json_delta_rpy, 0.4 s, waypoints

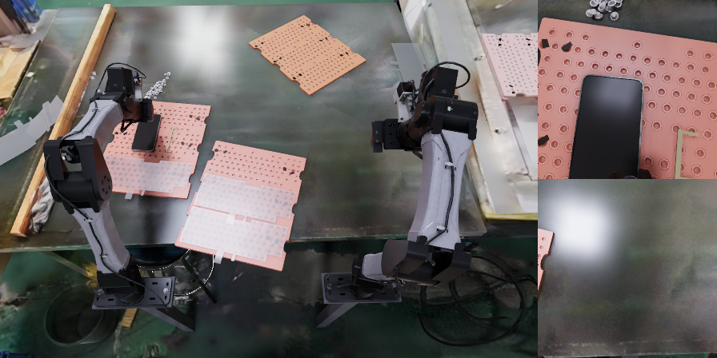R 273 -358 307, 47 -1 -88, -1 -100 0, 92. L 531 333 129, 60 3 -80, 5 -100 0, 11. Camera -194 -45 932, 51 -2 -86, -2 -100 1

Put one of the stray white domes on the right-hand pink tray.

{"right": {"position": {"x": 0.0, "y": 0.2, "z": 0.2}}, "left": {"position": {"x": -48.0, "y": -149.7, "z": 6.8}, "rotation": {"roll": 0.5, "pitch": 2.8, "yaw": -18.0}, "grip": 0.09}}
